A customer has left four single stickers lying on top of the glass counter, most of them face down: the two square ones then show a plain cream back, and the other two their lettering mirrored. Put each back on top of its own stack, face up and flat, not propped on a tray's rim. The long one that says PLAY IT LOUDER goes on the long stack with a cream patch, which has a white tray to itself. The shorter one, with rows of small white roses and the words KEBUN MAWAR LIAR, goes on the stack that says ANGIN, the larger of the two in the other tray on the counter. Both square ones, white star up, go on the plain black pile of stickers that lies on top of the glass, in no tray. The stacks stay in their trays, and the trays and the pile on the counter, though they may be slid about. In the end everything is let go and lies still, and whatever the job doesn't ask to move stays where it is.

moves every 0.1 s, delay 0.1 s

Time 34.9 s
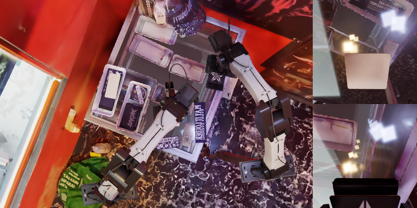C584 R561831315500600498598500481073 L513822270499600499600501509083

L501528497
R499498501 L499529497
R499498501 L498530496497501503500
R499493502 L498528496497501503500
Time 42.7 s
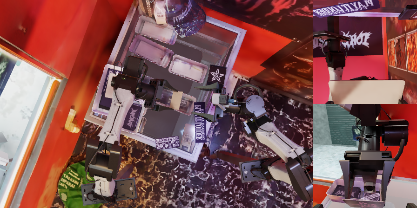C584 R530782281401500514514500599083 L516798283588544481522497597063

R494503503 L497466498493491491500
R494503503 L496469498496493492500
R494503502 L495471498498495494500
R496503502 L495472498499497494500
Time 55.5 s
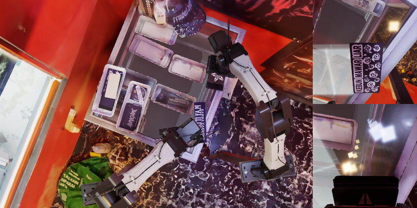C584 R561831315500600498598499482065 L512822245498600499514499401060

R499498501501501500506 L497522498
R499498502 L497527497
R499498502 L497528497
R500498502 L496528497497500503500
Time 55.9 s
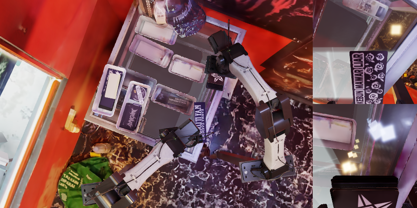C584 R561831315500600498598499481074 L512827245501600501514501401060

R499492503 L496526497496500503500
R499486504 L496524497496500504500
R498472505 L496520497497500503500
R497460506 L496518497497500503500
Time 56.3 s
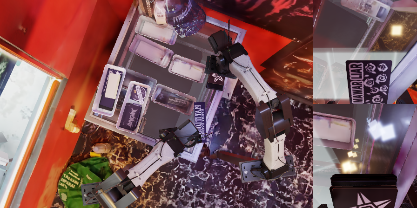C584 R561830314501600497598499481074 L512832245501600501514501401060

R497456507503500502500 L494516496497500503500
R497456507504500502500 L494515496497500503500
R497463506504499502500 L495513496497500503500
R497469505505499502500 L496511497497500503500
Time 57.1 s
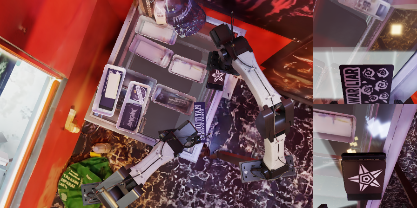C584 R561818315502600496598498481074 L511836244499600500514500401055

R498484504504499502500 L499503499498500501495
R498485503504499502500 L499503499498500501495
R499486503504499502500 L499503499498500501495
R499488502503499502500 L499503499498500500495
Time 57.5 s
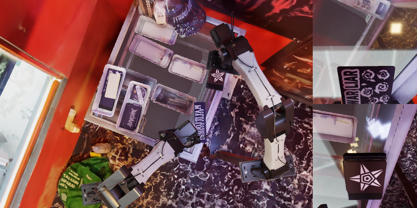C584 R560816315501600497598498481074 L511836244499600500514500401048

R499490502 L499503499498500500495
R500495501 L500503498499500500495
L500503498499500500495
L499503498498500500495
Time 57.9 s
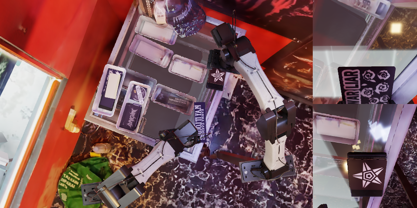C584 R560813316500600500598500481074 L511836244499600500514500401041

L499503498498500501495
L499503498499500500495
L499503498499500500495
L499503498498500500495
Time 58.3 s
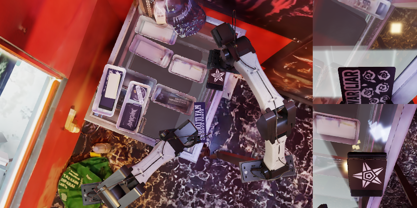C584 R560813316500600500598500482074 L511836244499600500514500401038

R498502491 L499493498498500500509
R495502483499499500500 L499484498
R488503462499496500500 L498463501
R480505448500494500500 L500443509502500497500
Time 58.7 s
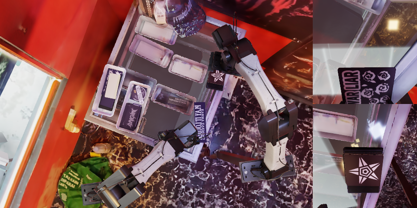C584 R561813313500600499598500482074 L509835242495600495514496401038

R473506433499492500495 L499433522506492494500
R472507430499492499495 L495429529509484492500
R475508430499494499495 L485441533509475493500
R476509430499494499495 L479453533508468494500
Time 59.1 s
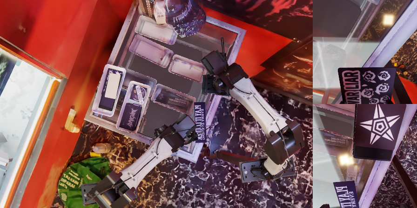C584 R553813292500600500600500494070 L505820245493600493522494403038

R479509436499496499495 L472466534507464496500
R481509442499497499495 L469472535507462496500
R487509458499499499495 L466479536508461497500
R491509470499500499495 L465484536508461497500
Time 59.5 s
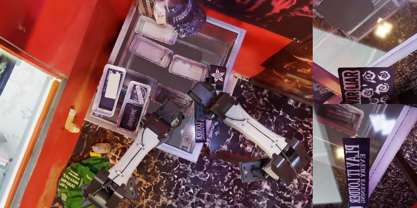C584 R546814271499600500600501503062 L495814255495600492555496416038

R496508484 L464490536508461498500
R498507490 L464495536507461498500
R499507494 L468499534507464499500
R498506495 L471502529505467500500
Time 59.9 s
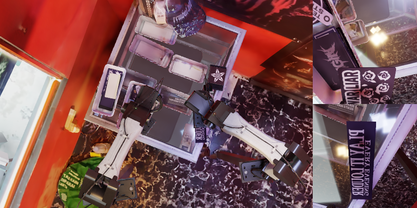C584 R544814267499600500600501503059 L483815265498600494583498444038

R498507495 L480499522504475500500
R498507495 L486496517505481500500
R500506496 L494492514506488500500
R500505497 L497490512506492499500
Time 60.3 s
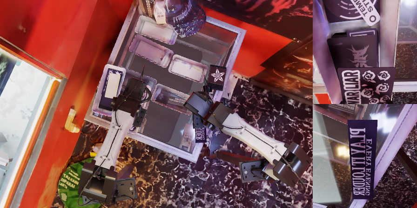C584 R544815266499600500600501503059 L477818269499600493593499464038

R500504499 L497489510505495500500
R500503499 L498489510505496500500
R500503500 L498489510505497500500
R500502500 L498489510505497500500
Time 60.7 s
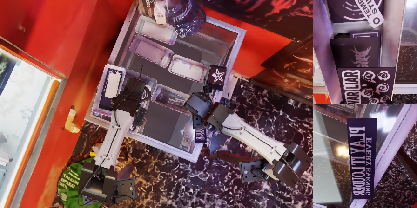C584 R544815266500600500600500503059 L477818270499600493594499467038

R500502500 L498490508505497500500
R500502500 L498493505504498500500
R500502500 L498494503503499500500
L498494503
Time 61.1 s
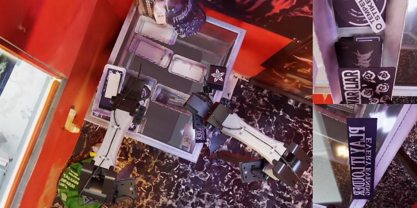C584 R544815266500600500600500503059 L476817271500600495595499470038

L499494503
L499495502
L500497501
hold
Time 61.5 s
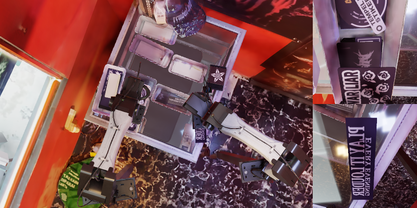C584 R544816265500600499600500503059 L476816272500600497595499470038

hold
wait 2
L498508499
L497516499
L495523495
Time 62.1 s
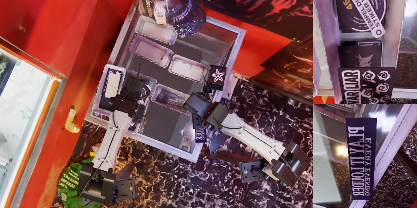C584 R544816265500600499600500503059 L477816274501600500595499470038

L493530489495501502500
L494531489495501502500
L495531489495501502500
L496530488494501502500
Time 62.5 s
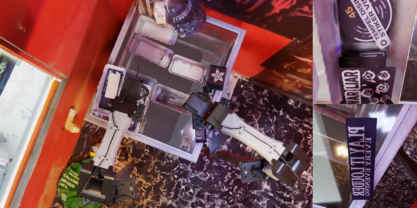C584 R544816265500600499600500503059 L476821275502600503596499471038

L496529487493501502500
L496528487492501503500
L495528487492502503500
L495525487492502503500
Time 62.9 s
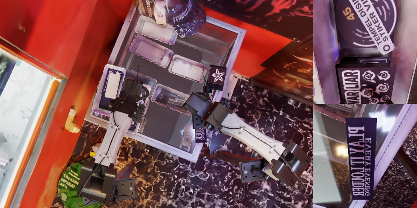C584 R544816265500600499600500503059 L476825275502600504596499471038

L496522487493502502500
L496520487493501502500
L496519487493501502500
L496518487493501502500
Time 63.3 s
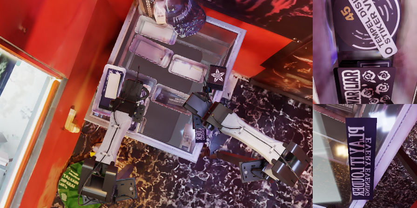C584 R544816265500600499600500503059 L476827275502600504596499471038

L496518487493501502500
L496517487493502502500
L496517487493502502500
L497514490494501502500
L498508494497501501500
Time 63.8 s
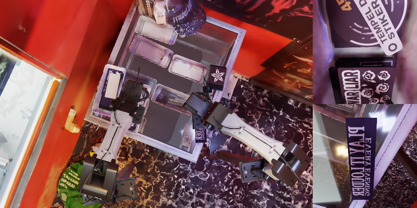C584 R544816265500600499600500503059 L476830273501600500596499471038

L499503497
hold
hold
hold
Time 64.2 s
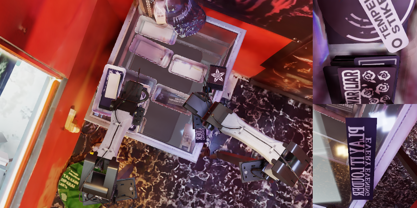C584 R544816265500600499600500503059 L475831271500600497595499470038

R499509499 L500499501500500500514
R497519498 L500499501500500500512
R499526496 L500499501500500500506
R505530492498501497500
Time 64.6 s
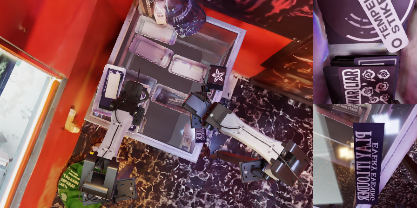C584 R542818266498600501600502503059 L475831271500600497595499470051

R506531493498502497500
R505532493498502497500
R506531494498502497500 L500493502
R507528494498502497500 L501487503
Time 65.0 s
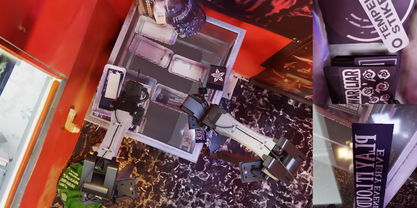C584 R541827266498600501600502504059 L475831271500600497595499470051

R507523495498502498500 L502475505
R507519495498502498500 L503463508
R507516494498502498500 L503454509504500499500
R508513495499502498500 L503447510506500499500
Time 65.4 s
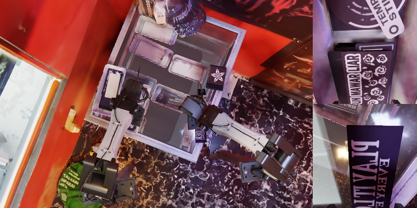C584 R541833266499600500600501504059 L475826270499600492595499470051

R508511495499502498500 L503457510507500498500
R508510494499502498500 L503471509508500498500
R508509495499502498500 L502484505506500498500
R508508495499502498500 L501488503504500499500
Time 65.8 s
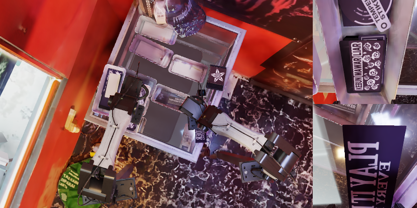C584 R542835265499600500600501504059 L475817271499600494595499470051

R507506496499502498500 L501488503504500499500
R507506496499502498500 L501488503504500499500
R506505496499502498500 L501489503504500499500
R507505496499502498500 L501491503
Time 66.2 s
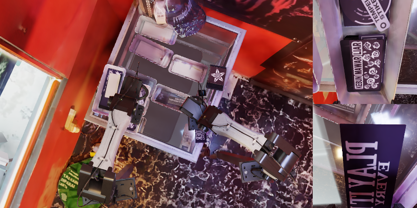C584 R542835265499600500600501503059 L475815271500600496595499470051

R505504497 L501495502
R503503498
R503503498
R503503498
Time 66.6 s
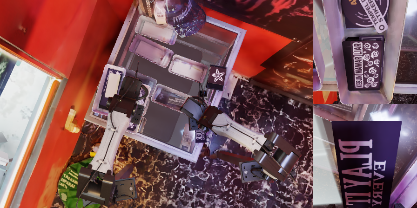C584 R543836265499600499600501502059 L475814272500600498595499470051

R503503498
R503503498
R503503498
R503503498
R503503498
R503503498
R503503498
R503503498499500499495
R503503498499500499495
R502503498499500499495
R502503498499500499495
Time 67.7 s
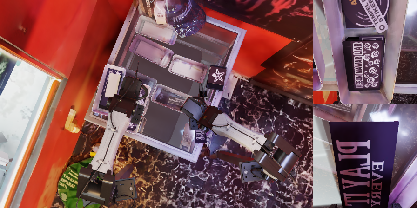C584 R543836265500600500600500502054 L475814272500600498595499470051

R502503498499500499495
R502503498499499499495
R502503498499499499495
R502503498499499499495
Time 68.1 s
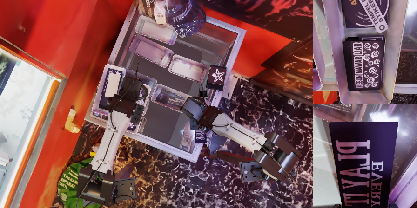C584 R543836265500600500600500501048 L475814272500600498595499470051

R502503498499499499495
R502503498499499499495
R502503498499499499495
R502503498499499499495
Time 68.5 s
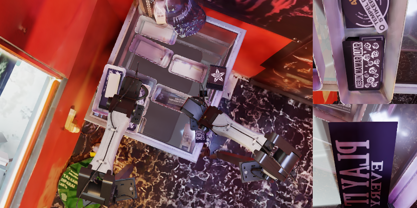C584 R543836265500600500600500501041 L475814272500600498595499470051

R501503498499499499495
R502503498499499499495
R502503498499499499495
R501503498499499499495
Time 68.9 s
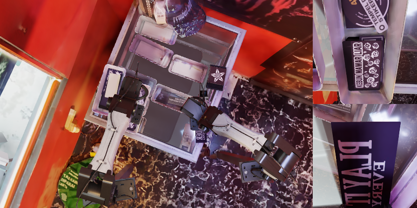C584 R543836265500600500600500501037 L475814272500600498595499470051

R501497498499499499495 L501499500501501499500
R501492498499499499509 L502498500502501498500
R500486499497502502500 L505495500505503495500
R498480500494505504500 L507493499507505492500
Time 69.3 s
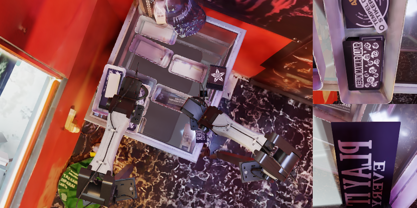C584 R543836264501600499600499501037 L475813272501600500595499469051

R494475503493507507500 L508493498509506490500
R489471507494509510500 L510496494507507489500
R487469511495510511500 L510497493506508488500
R487467511495510511500 L511498493506508488500
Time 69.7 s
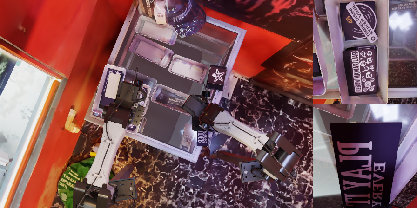C584 R545833262500599489600499496037 L477808274509599514593497464051

R486466511495510512500 L511497493507508488500
R486466512495510512500 L512497492507508487500
R487466511495510512500 L512496492507509487500
R486465512495510512500 L512497492506509487500
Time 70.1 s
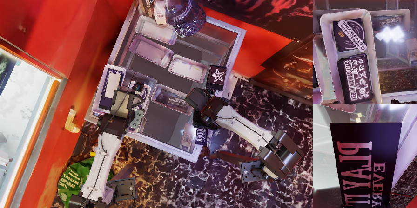C584 R544828263494598481599503487037 L480803275521595525590492457051

R487466511495510512500 L513497493506509487500
R486466512495510512500 L514497493506509487500
R487467512495510511500 L514496493507509487500
R487467512495510511500 L514496493507510487500
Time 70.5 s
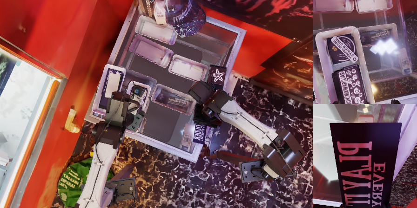C584 R542823264486595474597508477037 L483799275533588535585488449051

R488469512495510511500 L513496492507510487500
R488471512494511511500 L514497492506510487500
R488471512493511510500 L514497492506510487500
R488472512493510510500 L514497493507510487500
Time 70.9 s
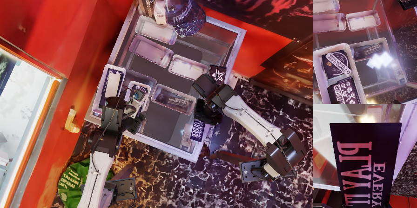C584 R540817266477592468594513467037 L486794275545579542580486441051

R488474512493510510500 L514497493507510487505
R489475512493510510500 L514497492506511487505
R489474512493510509500 L514498492506511487500
R488474512493510509500 L514498492507511487500
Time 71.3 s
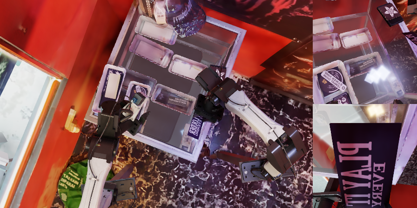C584 R538812267468587463589515458037 L489789276556567548574485434055

R488474512493510510500 L514499491507511487500
R489475512492511510500 L514499491506511487500
R489474513492511509500 L513500491506511487500
R489474513492510509500 L513500491506511487500
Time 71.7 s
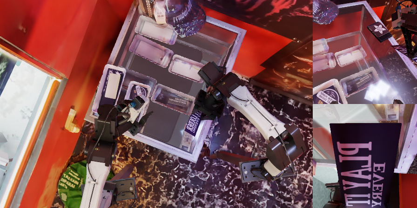C584 R536808269459582459584516449037 L492785276567553551567487427055

R489475513493510509500 L513501490506511488500
R489475513493510510500 L513502490505511488500
R489475513492511510500 L512503490505511487500
R489475513492511509500 L511504491504511487500
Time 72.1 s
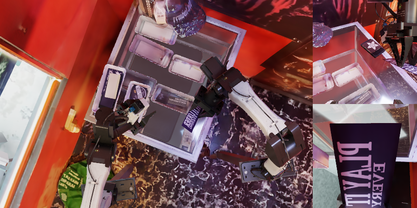C584 R533804272451576456578516440037 L495781277576538552559492420055

R490475513492511509500 L510506490502511487500
R490474513492510509500 L510508490501511487500
R490474513492510509500 L510512491500511488500
R490475514492510510500 L510517492498511488500
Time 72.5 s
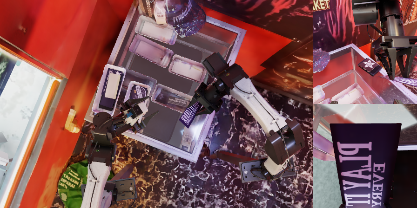C584 R531801274443569455572514432037 L498776277584520550551500414055

R490476514492511510500 L510519492498511488500
R490476515492511510500 L509520492497511489500
R490475514492511509500 L507523492494510491500
R490476514492511509500 L506523493492509493500
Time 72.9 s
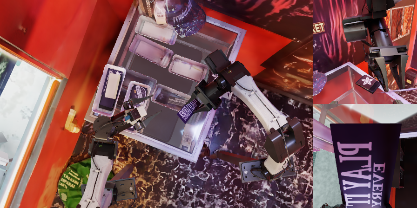C584 R529798276435561454564511424037 L501774277589503545545507411055

R490476515492511510500 L511523496491507495500
R491477514491511509500 L517522499490505497500
R493478513490510509500 L519522500490504499500
R494479511489510509500 L519517502492502500500
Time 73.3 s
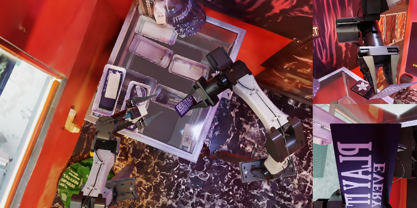C584 R525795279427553457556509418037 L504776278592499540540504408055

R494481511489510509500 L514512504494501500500
R495482509489510508500 L512509506495500500500
R496480508488510507500 L508509505496500500500
R497478508488510507500 L506509504496500500500
